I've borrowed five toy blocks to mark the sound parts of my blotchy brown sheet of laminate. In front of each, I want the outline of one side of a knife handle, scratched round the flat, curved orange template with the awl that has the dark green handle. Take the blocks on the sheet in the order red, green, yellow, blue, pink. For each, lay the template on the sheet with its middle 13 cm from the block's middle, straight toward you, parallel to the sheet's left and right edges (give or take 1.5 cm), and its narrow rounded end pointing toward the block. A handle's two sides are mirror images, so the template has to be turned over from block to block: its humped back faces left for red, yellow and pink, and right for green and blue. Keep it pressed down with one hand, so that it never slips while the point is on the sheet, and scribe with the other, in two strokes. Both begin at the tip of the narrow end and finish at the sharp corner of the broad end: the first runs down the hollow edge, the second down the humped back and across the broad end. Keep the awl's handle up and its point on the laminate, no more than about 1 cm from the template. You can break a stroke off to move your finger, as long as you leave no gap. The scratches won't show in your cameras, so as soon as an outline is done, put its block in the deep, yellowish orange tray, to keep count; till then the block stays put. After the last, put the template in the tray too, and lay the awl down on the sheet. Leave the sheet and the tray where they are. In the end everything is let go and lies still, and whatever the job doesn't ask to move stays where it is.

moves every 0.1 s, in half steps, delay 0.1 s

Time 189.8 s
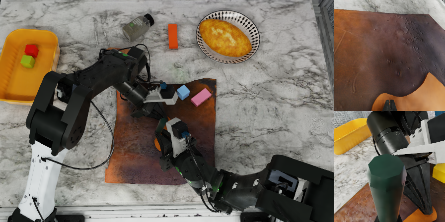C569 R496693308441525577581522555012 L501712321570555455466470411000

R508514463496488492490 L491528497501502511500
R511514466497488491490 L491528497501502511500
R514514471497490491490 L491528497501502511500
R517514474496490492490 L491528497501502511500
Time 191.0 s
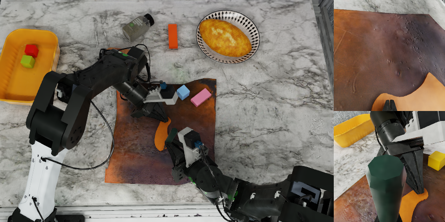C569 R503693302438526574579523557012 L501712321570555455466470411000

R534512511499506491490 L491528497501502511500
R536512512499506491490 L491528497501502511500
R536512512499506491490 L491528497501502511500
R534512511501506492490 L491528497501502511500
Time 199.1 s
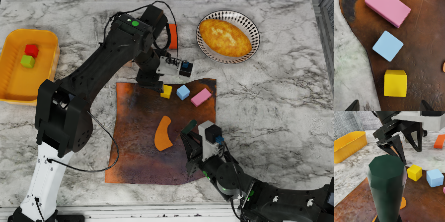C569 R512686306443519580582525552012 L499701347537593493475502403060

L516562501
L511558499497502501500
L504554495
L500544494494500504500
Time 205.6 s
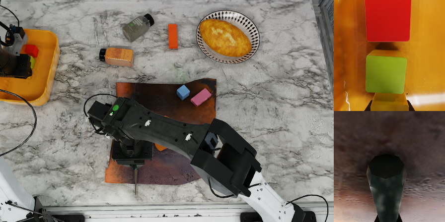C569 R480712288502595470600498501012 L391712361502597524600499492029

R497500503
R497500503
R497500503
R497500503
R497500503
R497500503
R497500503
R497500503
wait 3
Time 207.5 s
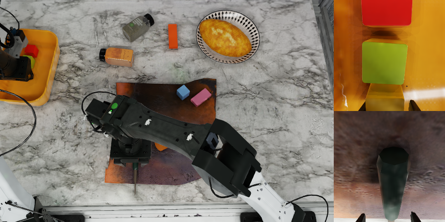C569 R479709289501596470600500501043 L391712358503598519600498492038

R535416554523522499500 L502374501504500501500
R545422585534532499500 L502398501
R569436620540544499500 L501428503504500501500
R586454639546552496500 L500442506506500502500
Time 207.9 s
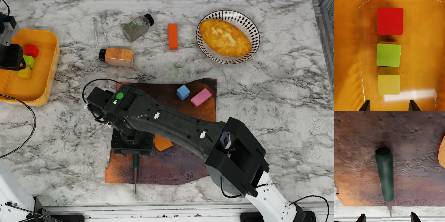C569 R480702294498597477600500494043 L390699360503598521600499492038

R590482627539550492500 L498448512509500503500
R583500610533546490500 L497454516511500504500
R560498573522530492500 L498462512509500503500
R545490542514520496500 L499464510509500503500
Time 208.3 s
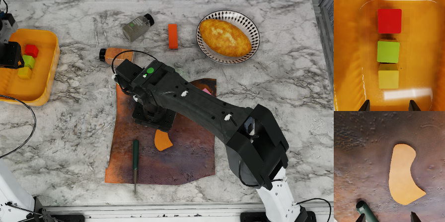C569 R495700315500600494594498467043 L391696359503598520600499492038

R524480523511510499500 L499464510509500503500
R514478509508506501500 L499464510509500503500
R509476505508504501500 L499464510509500503500
R507476504508502501500 L499464510509500503500
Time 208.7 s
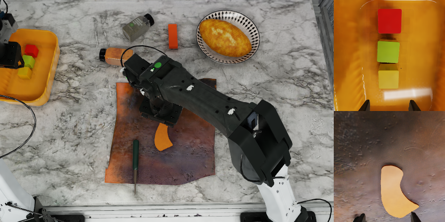C569 R499701318501600495593497462043 L391696359503598521600499492038

R507476504508502501500 L499466510508500503500
R507476504508502501500 L500472506506500502500
R507478504508502503500 L499484502
R506484502 L501498496
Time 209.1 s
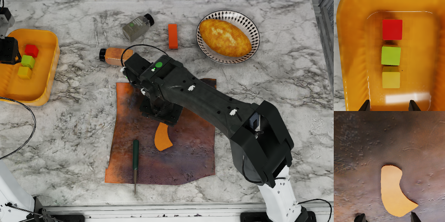C569 R499700318501600496592497462043 L390692361502597525600500492038

R502496501 L502506494
L501508496
R500506500 L501506498
R500506500 L501506498
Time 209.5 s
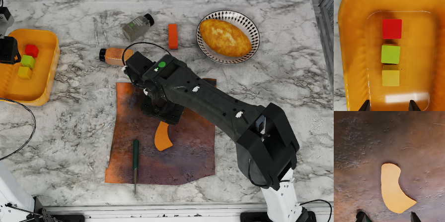C569 R499698319500600499592500461043 L390691361502597525600500492038

R500504500 L501506498
L500506500
L500506500
L500506500
L500506500
L500506500
L500506500
L500506500
L500506500
L500506500
R491512508503500503506 L500506500
R480522515506500506506 L500506500
R480544516506500506500 L500504500
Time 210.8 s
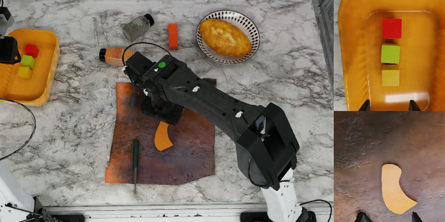C569 R499698319499600500592501461047 L390691361502597525600500492038

R483564513504500506500 L500504500
R492578506500500500500 L500504500
R498582499 L500504500
R501566496497500497500 L500504500
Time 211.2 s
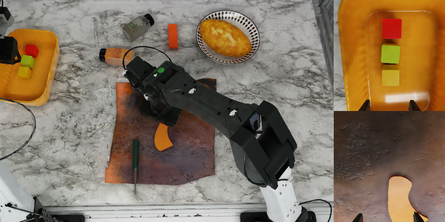C569 R498704320497600502592503461048 L390691361502597525600500492039

R507552492497500497500 L500504500
R504534493497500497500 L500504500
R510526491496500494500 L500504500
R506520494
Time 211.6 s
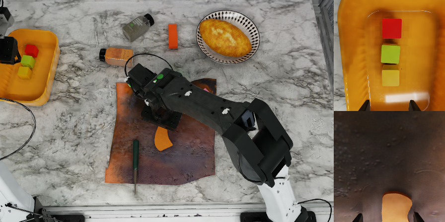C569 R499712320499600501592501461048 L390691361502597524600500492039

R504518493
R504516493
R504514495
R504514495
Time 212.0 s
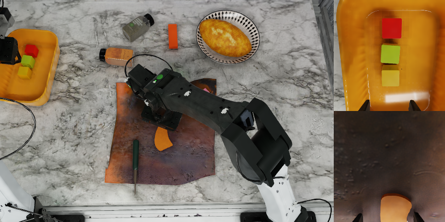C569 R499712319499600500592501461048 L390691361502597524600500492039

R504514495
R504512495
R504508495
R503508497
R504508495
R503508497
R503508497
R504508495
R504508495
R503508497
R503508497
R503508497
R503508497498500499460 L518470527525492489540
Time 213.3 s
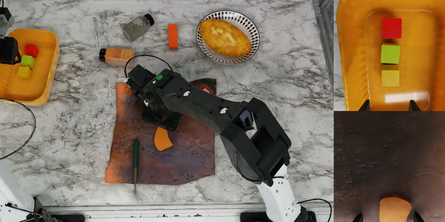C569 R499713319500600500592500461048 L390691361502597524600500492039

R503508497498500499460 L537440554549484479540
R506508494497502497470 L578416556569478458528
R507508492497502497472 L610382556585476442508
R501488496498502499472 L646362536590482427505
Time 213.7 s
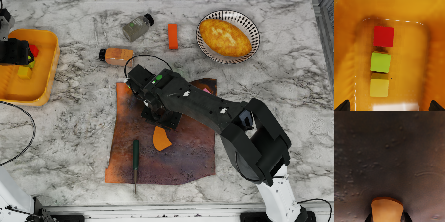C569 R499713319500600500592500461029 L396693362510593536599489501081

R498466499501500504472 L668356522589490416500
R489446503503504511490 L677368500575504407500
R481426506502506518490 L678376486566514404500
R466402520507512542490 L675380476555526405500
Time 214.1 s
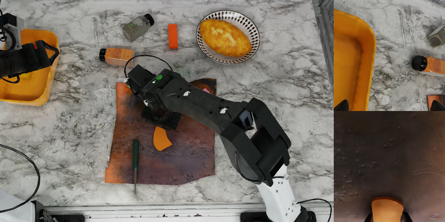C569 R499713319500600499592500460028 L420682359537568564588452501082

R449380538514520566490 L675380464548536406500
R450356555523526594490 L672392459536546411500
R456342574530532611490 L669406449527554414500
R470338576532530618490 L665418441515562423500
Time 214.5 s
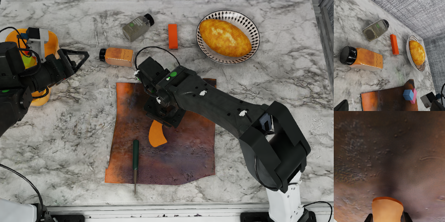C569 R497705321477597502585521451028 L447677353569536563556418485082

R475334576536524620490 L659434433506570430500
R484330566540514619490 L655440434498576442500
R493322559547506617490 L651438434496578450500
R502316551553498613490 L647442446494574462500
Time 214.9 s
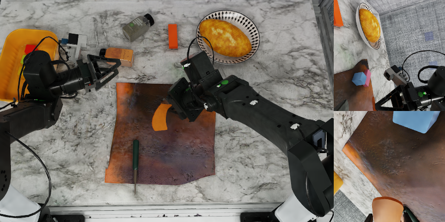C569 R501695327443580516559554440028 L469674346590512541522405479082

R511310544561490607490 L641446457498570470500
R517326537564484598490 L619462466500554481500
R525342527566478587490 L598482472500540487500
R529354520568474573490 L563488481504522493500
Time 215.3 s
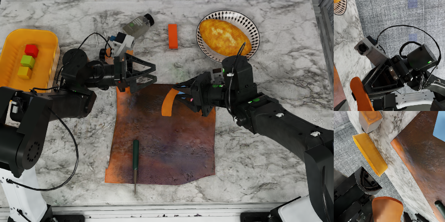C569 R508684334414541531520582446028 L496673340600498504499401487082

R533370515568472561490 L539488492510510495500
R532392513563474546490 L518482498512504496500
R532410513556478536490 L506478500514502496500
R525438515541486522490 L504480501514502496500
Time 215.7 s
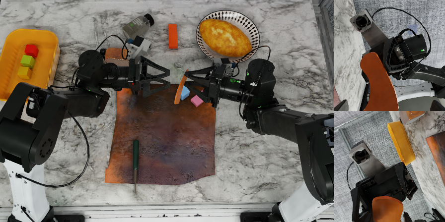C569 R514678340406512532498592460028 L503674337600497496497401490082

R521460520527494513490 L502482501514500496500
R511456512525494508490 L502482501514500496500
R506446508525494506490 L500482500514500496500
R503438505528494505490 L500484500513500498500
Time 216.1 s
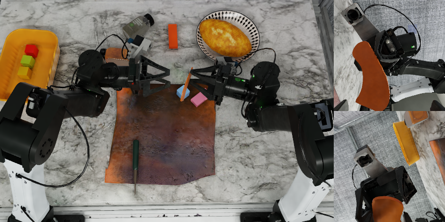C569 R517680343405507531494592461028 L503674337600497496497401489082

R501438504528494505490 L500486500511500497500
R501440503528496505490 L500488500507500498500
R501440503528496505490 L500490500
R504446501524496504490 L500492500
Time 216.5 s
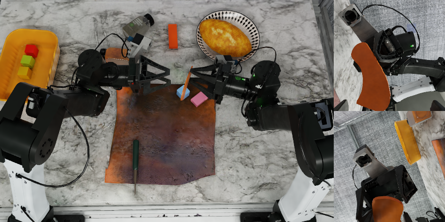C569 R517679343405505530493593463028 L503672338600496496496401485082

R502456501520498503490 L501494498
R501468498515498501490 L501494498
R499480497508498501490 L500494500
R498492499 L498496499
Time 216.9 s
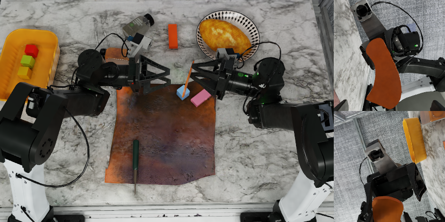C569 R517674344404501529492595471028 L503672338600496496496401484082

L498496499
L501496498
L501496498
L500496500
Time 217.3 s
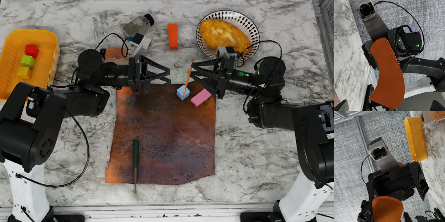C569 R517672343404501529492596473028 L503672338600496496496401484082

L498496499
L500496500
L511490504507498498500
L522484510514494496500
L540486507516492495500
L557492500515494494500
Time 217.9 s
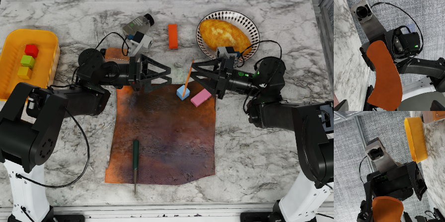C569 R517673343404501529493596472028 L504671338600495497495402481082

L558508490507496498500
L551522487500498500500
L532528492495498503500
L522528499495498503500
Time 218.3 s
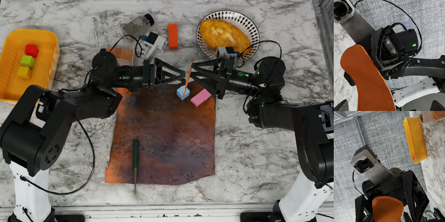C569 R517673343404501529493596472028 L513668335600493495492403475082

L511528504494498504500
L508528507494498504500
L506528508492498504500
L506526508492498504500
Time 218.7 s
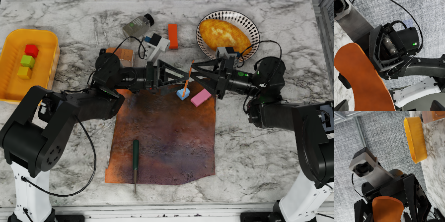C569 R517673343404501529493596472028 L514669334600493494492403475082

L506528508492498504500
L504528508492498504500
L504528508492498504500
L503526505495498503500
L503518503
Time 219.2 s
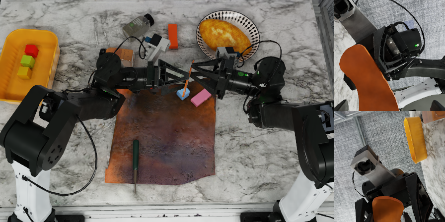C569 R517673343404501529493596472028 L514669334600494495493403476082

L502508501
hold
hold
hold
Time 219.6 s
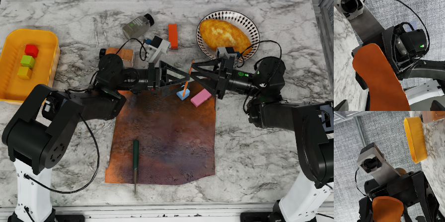C569 R517673343404501529493596472028 L515672335600495496494403478082

L498498499500500500460
L498498499500500500460
L498498499500500500460
L498498499500500500460
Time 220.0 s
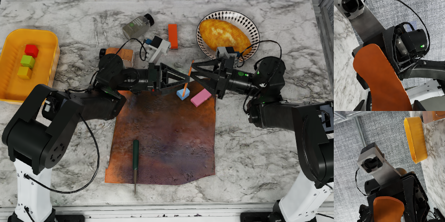C569 R517673343404501529493596472028 L515672335600495496494403478047

L498498499500500500460
L498498499500500500460
L498498499500500500460
hold
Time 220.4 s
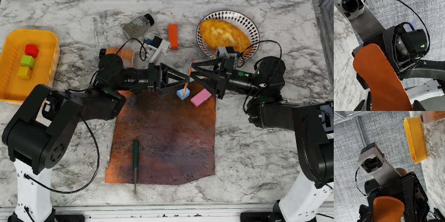C569 R517673343404501529493596472028 L515672335600495496494403478046

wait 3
R501500498500500500518
R501500498500500500518
R503490491504498501516 L501498498
R506478483508494501500 L499498496
R523476474508492501500 L492490499
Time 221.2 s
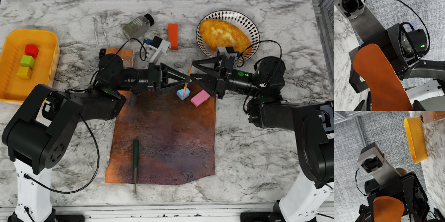C569 R517672343404501528493596472044 L515672335600495496494403478046

R543478466508492501500 L482480504502498501490
R560504472500496500500 L471506511490486511490
R563524477494498500500 L462532519478474520490
R545526486492500499500 L456574506465458543490
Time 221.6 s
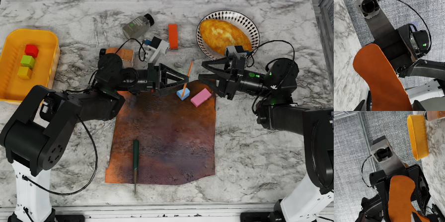C569 R524670341404500527493597476044 L514673335600497498497402481046

R528520491494502500500 L458608492456448561490
R513514494 L458622461456450582490
R506514494 L458624437461456597490
R506512496 L458604425471470606490
